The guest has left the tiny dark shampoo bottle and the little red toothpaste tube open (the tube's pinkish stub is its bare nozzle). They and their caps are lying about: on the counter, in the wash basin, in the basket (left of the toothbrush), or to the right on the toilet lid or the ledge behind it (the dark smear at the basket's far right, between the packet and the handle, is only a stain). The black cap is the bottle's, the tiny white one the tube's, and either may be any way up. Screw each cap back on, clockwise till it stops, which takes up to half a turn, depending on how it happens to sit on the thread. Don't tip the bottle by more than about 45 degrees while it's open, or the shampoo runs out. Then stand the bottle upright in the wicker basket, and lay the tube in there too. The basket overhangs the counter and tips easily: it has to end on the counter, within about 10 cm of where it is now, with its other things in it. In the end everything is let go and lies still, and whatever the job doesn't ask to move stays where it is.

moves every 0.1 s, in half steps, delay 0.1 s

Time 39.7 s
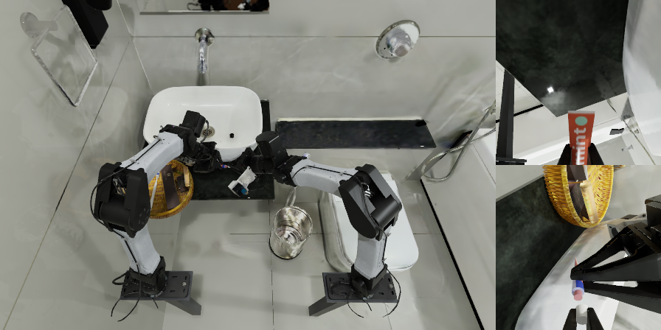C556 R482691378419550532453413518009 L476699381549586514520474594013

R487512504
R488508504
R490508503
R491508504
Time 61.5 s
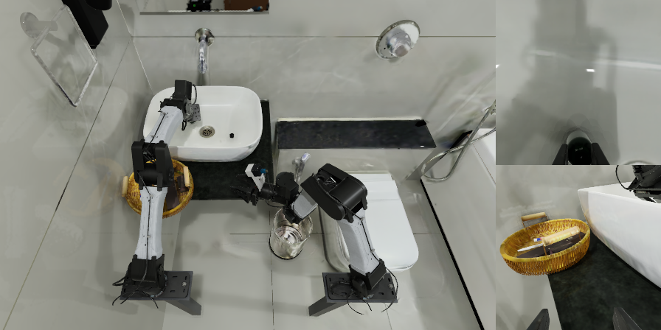C556 R486705371407507536537511592051 L438708453493578562599500510019

L500500496498500501504
L500500496
L498500496
L498500496
L500500496
L500500496
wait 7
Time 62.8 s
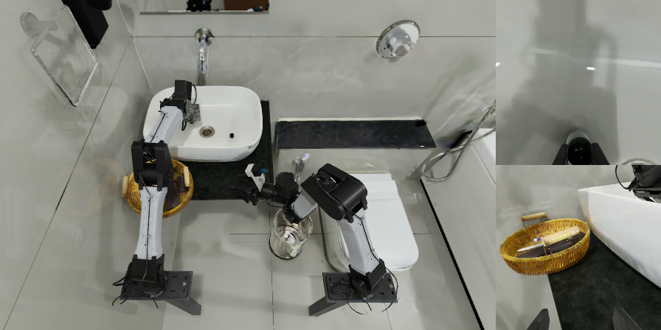C556 R486705371407507536537511592051 L438708453493578562599500510019

hold
hold
L500502500500500500514
hold
hold
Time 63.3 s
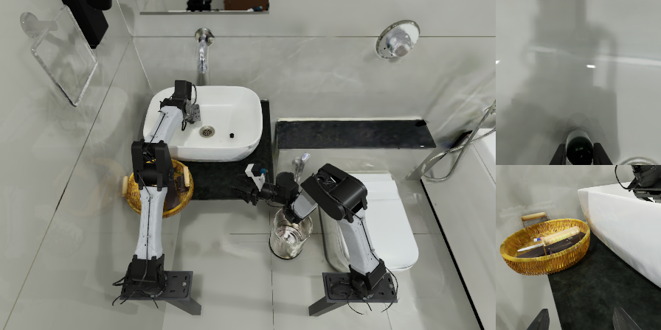C556 R486705371407507536537511592051 L438710451493580559599501510032

L502484513508500498491
L503478519510500497494
L503480519510500497494
L502480517511500499500
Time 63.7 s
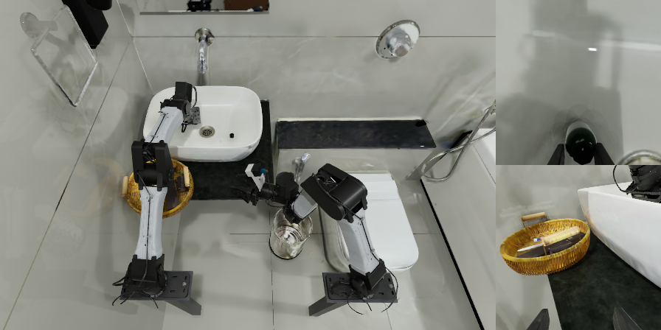C556 R486705371407507536537511592051 L438711451493581558599501510025

L501482515509500500500
L499486512506500499500
L499490507
L500492504
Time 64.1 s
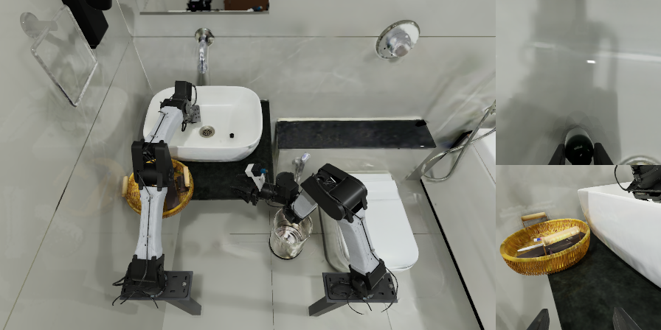C556 R486705371407507536537511592051 L438709453493579561599500510024

L499494503
L499496498
hold
L497506495
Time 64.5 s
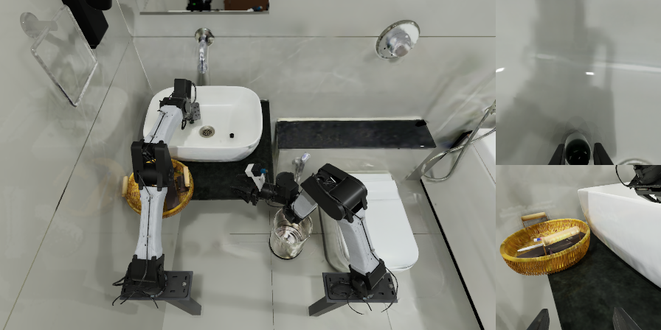C556 R486705371407507536537511592051 L438706454494577563599500510024

L498512492496500500494
L498512492496500500494
L498512492496500500488
L498512492496500500490
